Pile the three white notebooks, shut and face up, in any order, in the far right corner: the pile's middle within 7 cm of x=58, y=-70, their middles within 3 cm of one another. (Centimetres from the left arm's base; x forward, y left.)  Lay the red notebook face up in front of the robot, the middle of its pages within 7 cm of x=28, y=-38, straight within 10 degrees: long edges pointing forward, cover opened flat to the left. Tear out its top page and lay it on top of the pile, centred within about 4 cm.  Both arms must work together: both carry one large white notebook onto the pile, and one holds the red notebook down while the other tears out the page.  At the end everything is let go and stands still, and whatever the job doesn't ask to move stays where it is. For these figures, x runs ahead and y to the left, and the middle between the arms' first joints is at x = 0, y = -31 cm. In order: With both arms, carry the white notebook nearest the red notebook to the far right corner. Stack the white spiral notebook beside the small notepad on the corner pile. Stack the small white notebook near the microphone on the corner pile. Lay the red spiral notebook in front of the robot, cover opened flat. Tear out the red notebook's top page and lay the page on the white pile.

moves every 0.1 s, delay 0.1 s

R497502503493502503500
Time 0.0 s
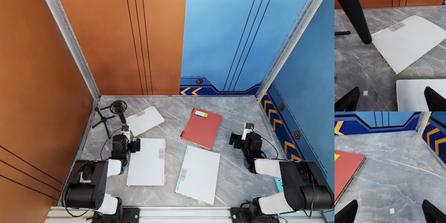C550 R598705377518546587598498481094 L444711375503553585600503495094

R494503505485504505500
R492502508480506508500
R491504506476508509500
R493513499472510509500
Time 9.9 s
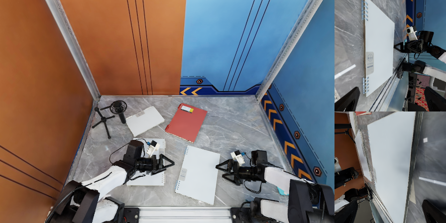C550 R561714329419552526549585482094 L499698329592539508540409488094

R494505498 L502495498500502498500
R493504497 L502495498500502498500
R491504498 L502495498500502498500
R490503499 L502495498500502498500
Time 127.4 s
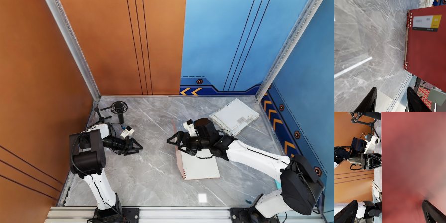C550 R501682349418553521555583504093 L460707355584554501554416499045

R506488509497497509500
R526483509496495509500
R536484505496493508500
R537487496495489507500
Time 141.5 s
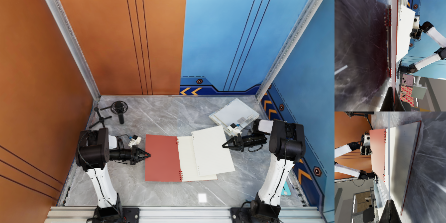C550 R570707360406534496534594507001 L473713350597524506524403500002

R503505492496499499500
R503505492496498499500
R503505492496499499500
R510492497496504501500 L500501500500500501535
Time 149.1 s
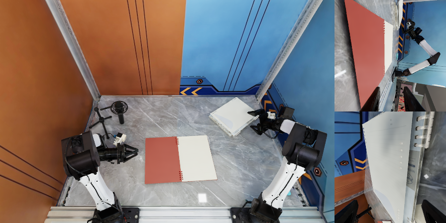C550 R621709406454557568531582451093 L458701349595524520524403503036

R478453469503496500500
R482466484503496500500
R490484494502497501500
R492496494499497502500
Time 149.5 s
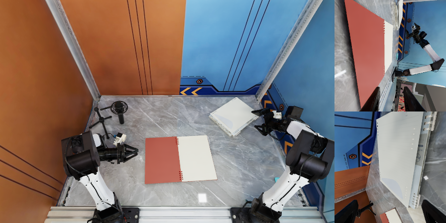C550 R619696397456557569533582454093 L458701349595524520524403503036

R492496494500497502500
R493495495500497502500
R493494496500497502500
R493494496500497502500
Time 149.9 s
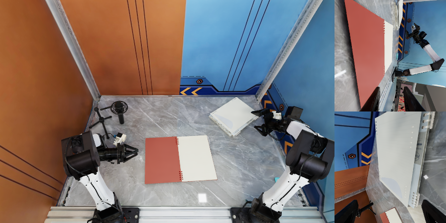C550 R619696397455557569532582453093 L458701349595524520524403503036

R493494496501497501500
R493493496501497501500
R494493497501497501500
R493493497501497501500
R494493497501497501500
R494493497501497501500
R494493497501497501500
R494493497501497501500
R494493497501497501500
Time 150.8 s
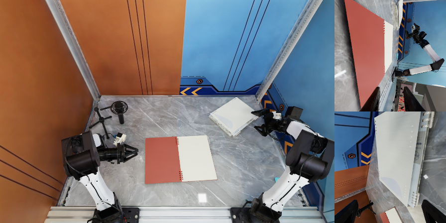C550 R619697396455557569532582453093 L458701349595524520524403503036

R494493497
R495493498
R497492499
R498493500
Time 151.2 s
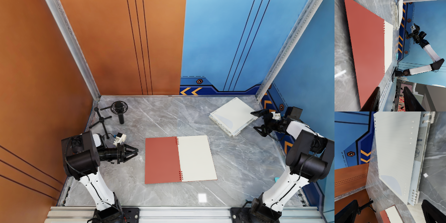C550 R618697396453557567532582453093 L458701349595524520524403503036

R498493500
R499492500
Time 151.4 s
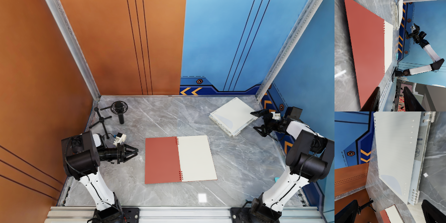C550 R617697395453557567532582453093 L458701349595524520524403503036

done
